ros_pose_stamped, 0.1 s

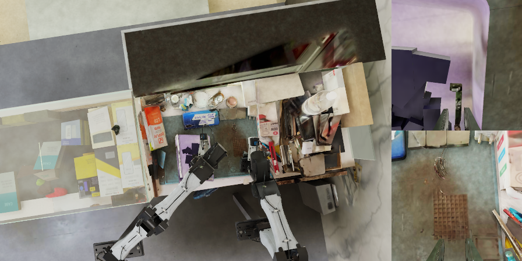R 330 -294 76, 51 5 -86, -8 -99 -10, 24. L 331 -124 25, 9 -11 -99, -8 -99 11, 18. Camera 401 -88 1298, 4 -1 -100, -15 -99 0
right_pose: {position: {x: 0.3295, y: -0.2935, z: 0.0757}, orientation: {x: -0.963, y: 0.052, z: -0.260, w: 0.038}}
right_gripper: {position: 0.0238}
left_pose: {position: {x: 0.3311, y: -0.1236, z: 0.0250}, orientation: {x: 0.997, y: -0.036, z: 0.046, w: 0.055}}
left_gripper: {position: 0.0184}

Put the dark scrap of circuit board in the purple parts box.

right_pose: {position: {x: 0.3294, y: -0.2935, z: 0.0754}, orientation: {x: -0.964, y: 0.052, z: -0.259, w: 0.038}}
right_gripper: {position: 0.0226}
left_pose: {position: {x: 0.3321, y: -0.1245, z: 0.0304}, orientation: {x: 0.996, y: -0.036, z: 0.049, w: 0.059}}
left_gripper: {position: 0.0182}
